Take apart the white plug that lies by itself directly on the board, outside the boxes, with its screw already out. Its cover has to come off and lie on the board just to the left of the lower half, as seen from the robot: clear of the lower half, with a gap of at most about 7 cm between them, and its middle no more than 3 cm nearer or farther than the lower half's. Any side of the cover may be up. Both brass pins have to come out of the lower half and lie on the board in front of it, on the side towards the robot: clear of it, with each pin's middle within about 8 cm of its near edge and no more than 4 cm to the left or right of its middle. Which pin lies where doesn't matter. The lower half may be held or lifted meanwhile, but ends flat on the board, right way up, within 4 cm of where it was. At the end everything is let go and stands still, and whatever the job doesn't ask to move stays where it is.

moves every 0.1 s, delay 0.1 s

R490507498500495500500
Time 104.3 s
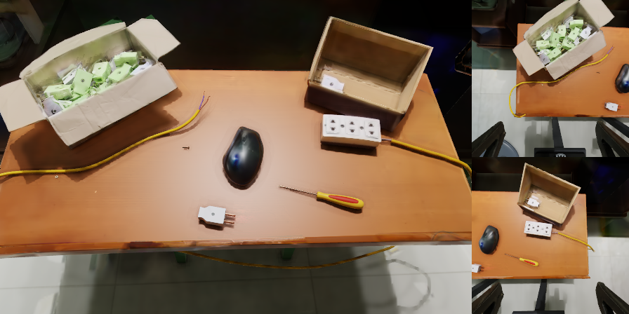C562 R569562307499587548600500503093 L431563300499589546600498505093

R480515496500489500500
R470522494500483500500
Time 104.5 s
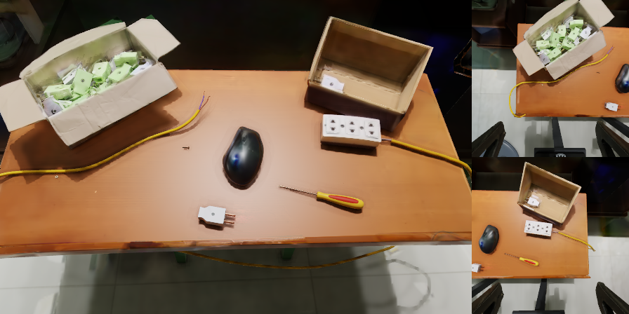C562 R568564306498588547600500504093 L431563300499589546600498505093

R465522495503480500500
R468515499505482501500
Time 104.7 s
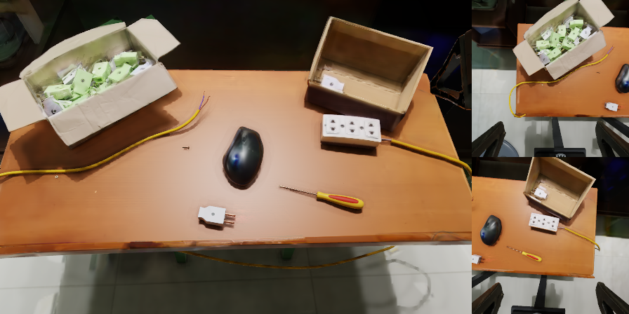C562 R563569304495590544599500512093 L431563300499589546600498505093

R467515500505481501500
R465516501505480501500
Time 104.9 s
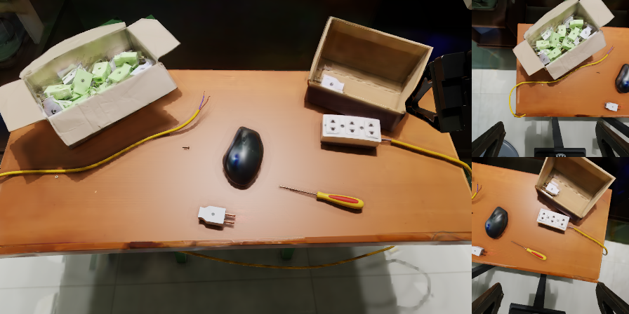C562 R558573303491590543598500521093 L431563300499589546600498505093

R468516501504481501500
R467517500504481502500
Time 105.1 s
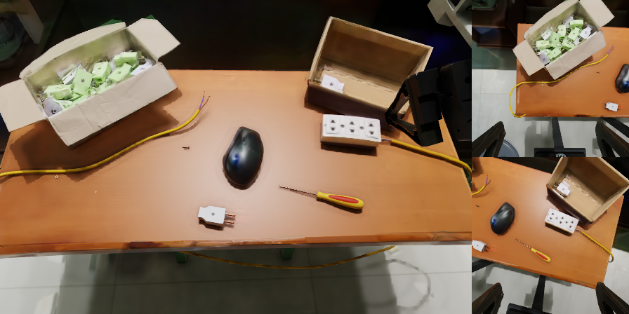C562 R553576302486590542595500531093 L431563300499589546600498505093

R465517500505480502500
R467516499505481502500
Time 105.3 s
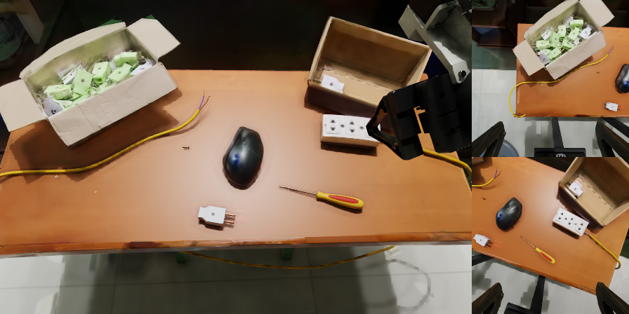C562 R549580301483590540592500539093 L431563300499589546600498505093

R466517499505481503500
R465518499505480503500
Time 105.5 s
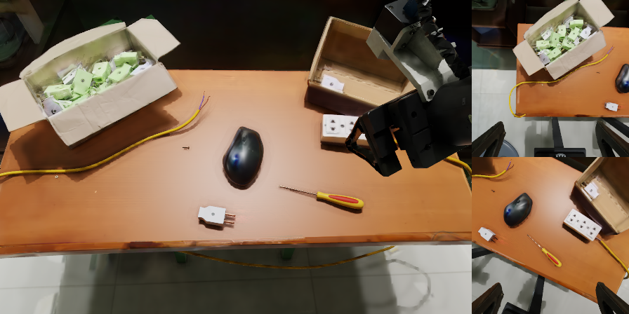C562 R544584300479590538588500548093 L431563300499589546600498505093

R467516499504482503500
R465517499504481503460
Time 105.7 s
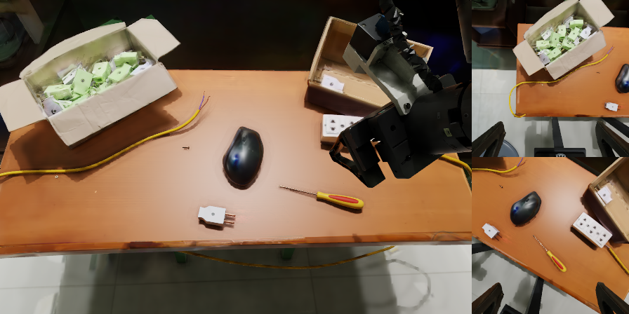C562 R539588299475590536583500556093 L431563300499589546600498505093

R464518499505480503460
R467518499504481503465
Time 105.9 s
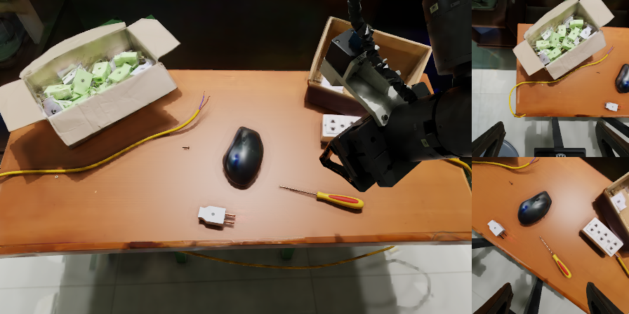C562 R535591298472590534577500563064 L431563300499589546600498505093

R466520498503481503485
R464521499503480503492
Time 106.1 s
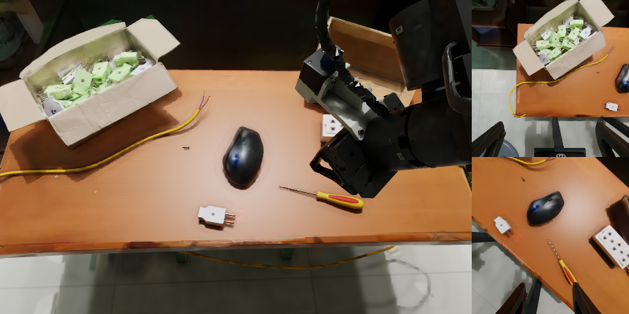C562 R530595297468589532571500571044 L431563300499589546600498505093

R466521498502481503500
R465523498502480503500
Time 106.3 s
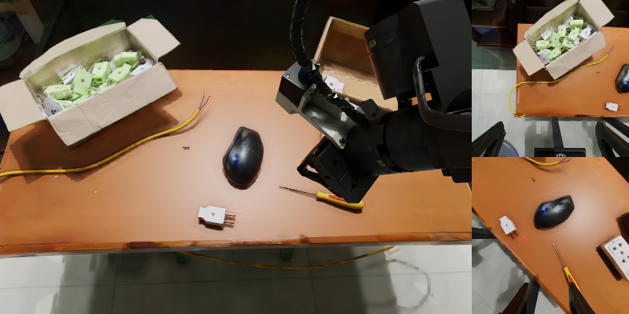C562 R526599296465589529564500577040 L431563300499589546600498505093

R464523498503480504500
R466521498502481504500
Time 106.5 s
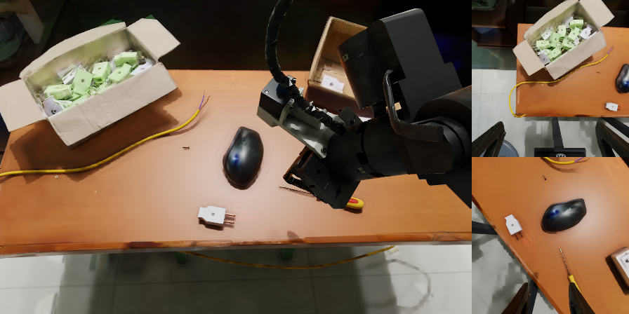C562 R521603295463589525557500582040 L431563300499589546600498505093

R465523497502480504500
R464524497502479504500
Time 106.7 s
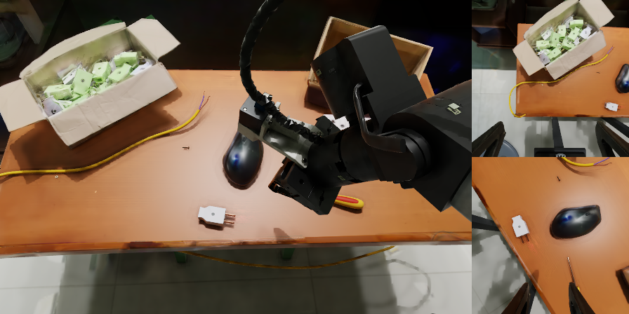C562 R517607294461589521549501587040 L431563300499589546600498505093

R466522496502481504500
R466524495502482504500
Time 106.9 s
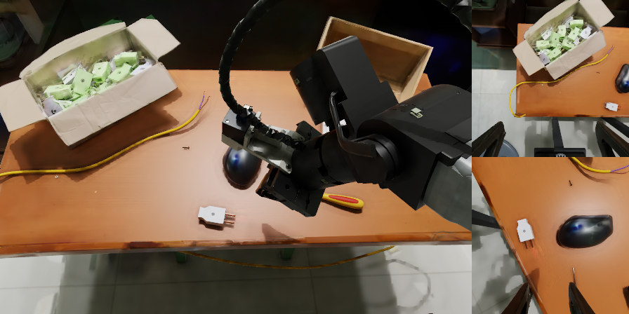C562 R512611294459589517540501592040 L431563300499589546600498505093

R468521496502483504500
R469521495501484504500
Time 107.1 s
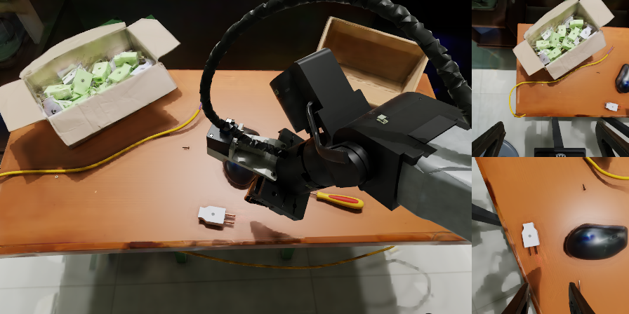C562 R508615293457589514533501595040 L431563300499589546600498505093

R475516496501487504500
R479513496501492504500
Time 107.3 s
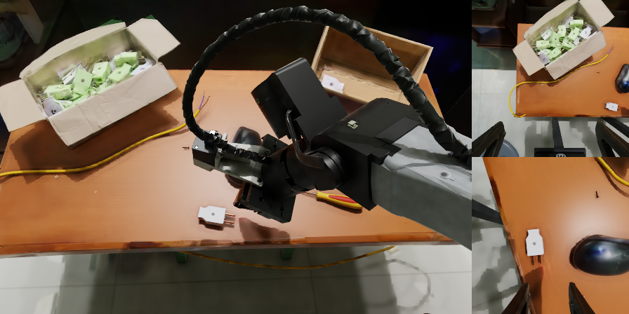C562 R504619292456589511526501597040 L431563300499589546600498505093

R481511496501495504500
R483511496500497503500
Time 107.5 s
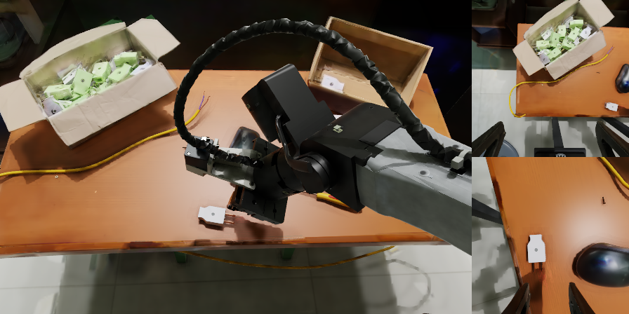C562 R502620292455589510522500597040 L431563300499589546600498505093

R485511496499498502500
R488509497
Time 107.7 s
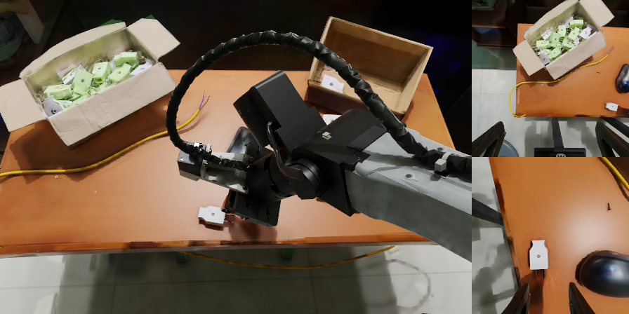C562 R499622292454588510520499598040 L431563300499589546600498505093

R489509497
R491509497
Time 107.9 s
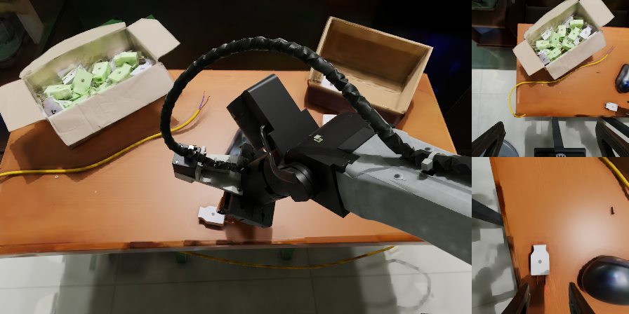C562 R498623291454588510519499598040 L431563300499589546600498505093

R491510497
R493509497
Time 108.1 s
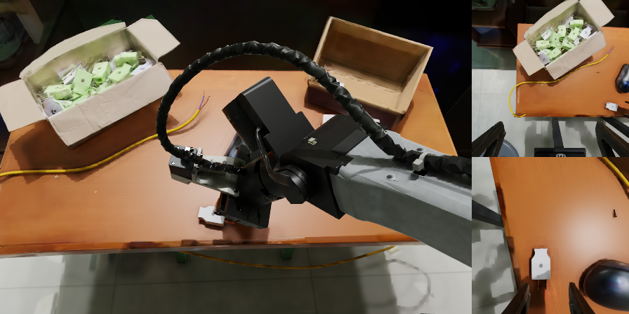C562 R496624291453588509519500598040 L431563300499589546600498505093

R495507498
R497506498
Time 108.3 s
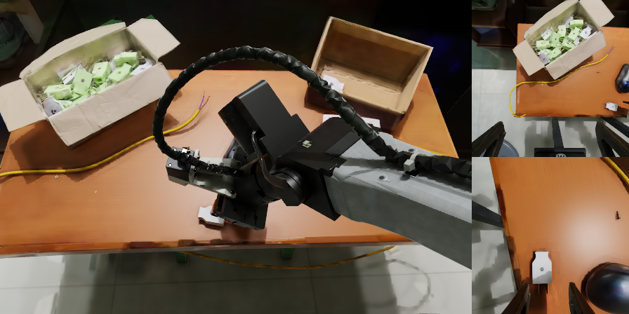C562 R496624291453588509519500598040 L431563300499589546600498505093

R498505498
R498505497
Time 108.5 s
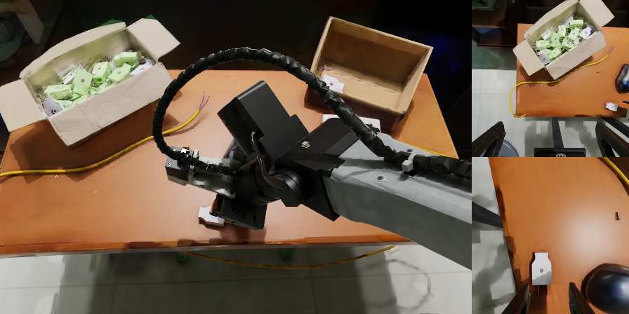C562 R495625291453588510519500598040 L431563300499589546600498505093

R499505497
R499505497
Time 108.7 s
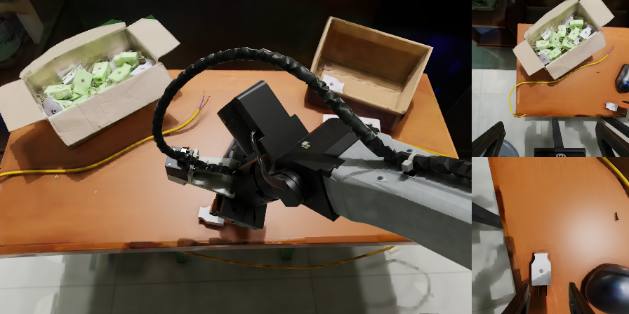C562 R495625291453588510519499598040 L431563300499589546600498505093

R499505497
R499503498
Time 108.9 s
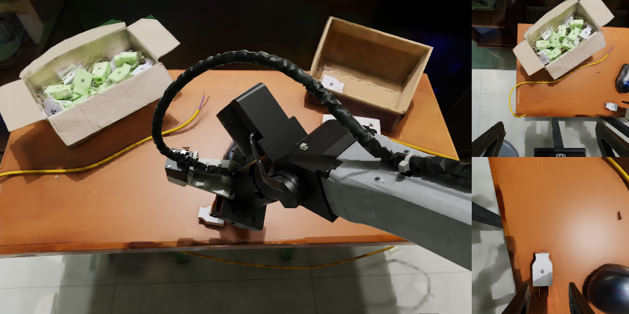C562 R495625291453588509520500598040 L431563300499589546600498505093

hold
hold
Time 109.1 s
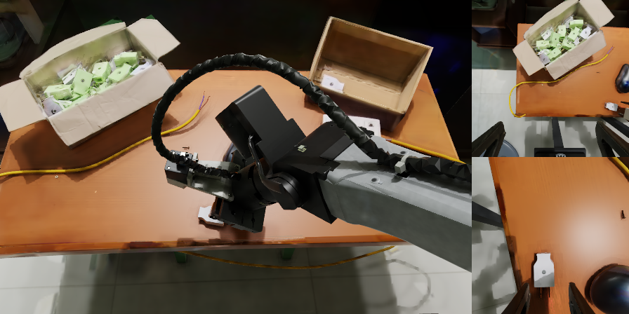C562 R495626290453588509520501598040 L431563300499589546600498505093

hold
R498506497
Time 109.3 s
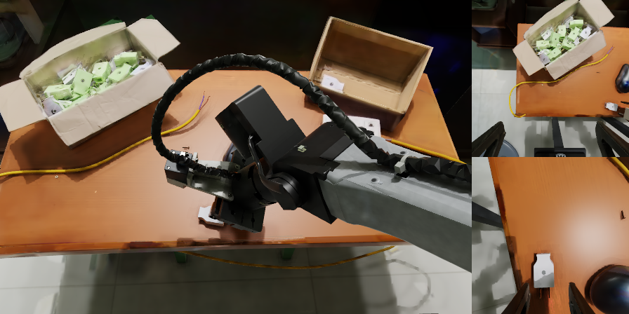C562 R495626290453588509520501598040 L431563300499589546600498505093

R497512494500499500500
R496515493500498500500
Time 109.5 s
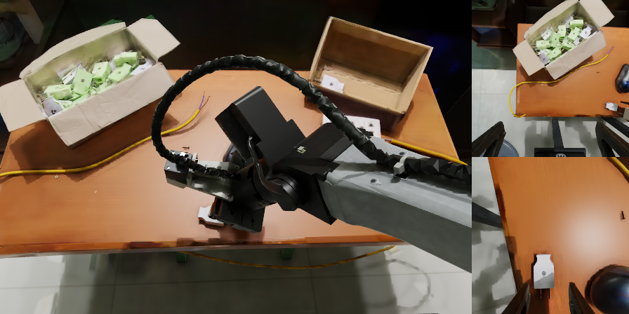C562 R495627290453588509520501598040 L431563300499589546600498505093

R497513496
R497509501
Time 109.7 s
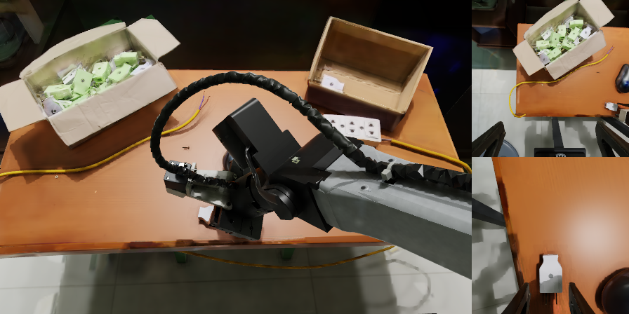C562 R495630288454588507518502598040 L431563300499589546600498505093

R497507504
R497508504
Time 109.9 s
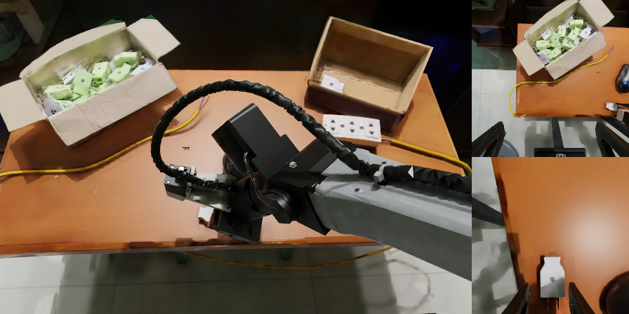C562 R494632288453588507518502598040 L431563300499589546600498505093

R498505503
R498505502
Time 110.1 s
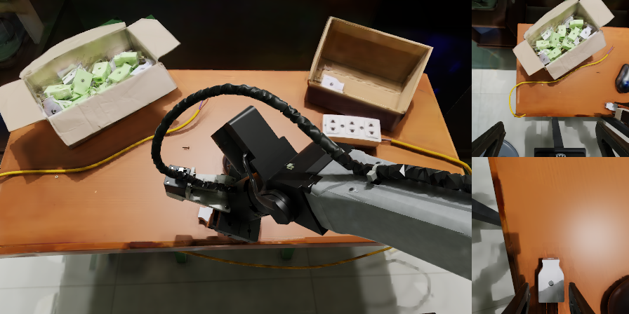C562 R494633288453588507518501598040 L431563300499589546600498505093

R498505503
R498505502
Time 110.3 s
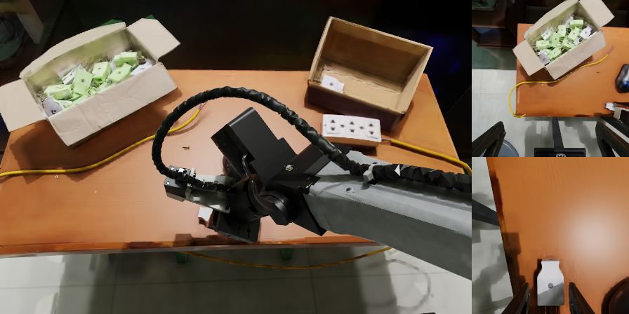C562 R494634288453588508518501598040 L431563300499589546600498505093

R499504502
hold
